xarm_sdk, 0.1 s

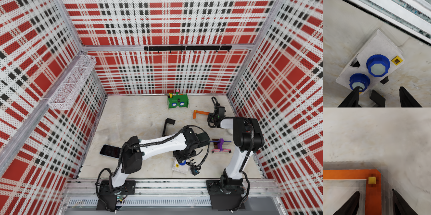R 478 -350 28, 68 -16 -71, -22 -98 0, 45. L 129 -67 133, 2 0 -100, -42 91 -1, 59. Camera -122 51 885, 63 0 -77, 0 -100 0
right.set_servo_cartesian([477.5, -350.2, 28.2, 179.9, -44.5, -12.7])
right.set_gripper_position(397)
left.set_servo_cartesian([129.2, -67.1, 133.4, -179.5, 0.8, -155.3])
left.set_gripper_position(522)

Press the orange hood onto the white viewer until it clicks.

right.set_servo_cartesian([477.7, -346.5, 27.0, 180.5, -44.4, -11.8])
right.set_gripper_position(391)
left.set_servo_cartesian([129.3, -67.5, 133.4, -179.5, 0.8, -155.3])
left.set_gripper_position(526)
